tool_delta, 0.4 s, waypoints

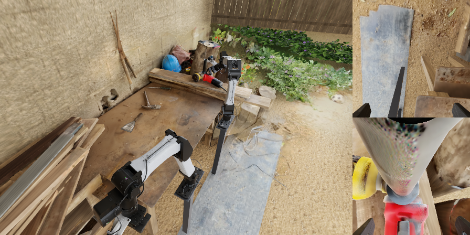R 311 698 1533, -52 64 57, 69 -7 72, 94. L -168 722 257, -6 99 -12, -90 0 43, 92. Camera 929, 0 63 77, 100 0 0

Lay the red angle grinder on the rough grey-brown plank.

R496499501500498501501 L500500500500500500501
